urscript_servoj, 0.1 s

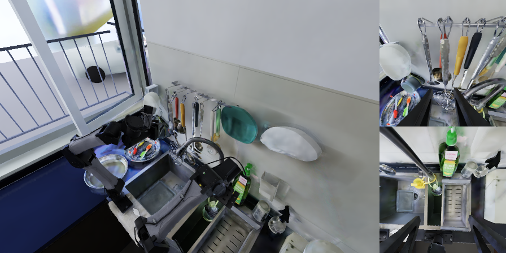R joints -12 77 98 -85 -7 -12, 273 -265 315, 45 3 -89, 4 -100 -2, 92. L joints -54 69 96 -50 -60 -22, 277 105 485, 97 15 -19, 16 -99 1, 41. Camera -95 -428 984, 57 52 -63, 67 -74 -1
servoj([-0.2115, 1.3365, 1.7174, -1.4843, -0.1158, -0.2139]) # right
rq_move(0) # right
servoj([-0.9342, 1.2032, 1.6778, -0.8788, -1.0458, -0.3783]) # left
rq_move(142) # left

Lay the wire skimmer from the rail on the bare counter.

servoj([-0.8967, 1.2390, 1.6482, -0.7998, -1.0535, -0.4031]) # left
rq_move(144) # left
